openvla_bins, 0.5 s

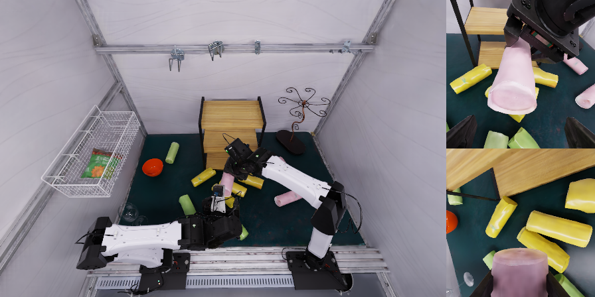R 32 101 813, -33 25 91, 86 47 18, 45. L 5 197 701, 24 -42 87, 97 7 -23, 88. Camera 892, -1 -65 -76

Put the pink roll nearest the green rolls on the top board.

128 128 128 128 128 128 0 128 128 128 128 128 128 242
